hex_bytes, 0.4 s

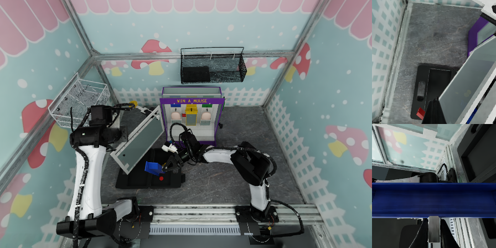R -105 731 299, -83 17 -53, 4 97 26, 12. L -295 577 396, -7 82 57, 99 1 11, 0. Camera 881, 0 78 62, 100 1 0

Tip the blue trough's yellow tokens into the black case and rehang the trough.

8C972875450790C5D5FFF800800800800800800FFF
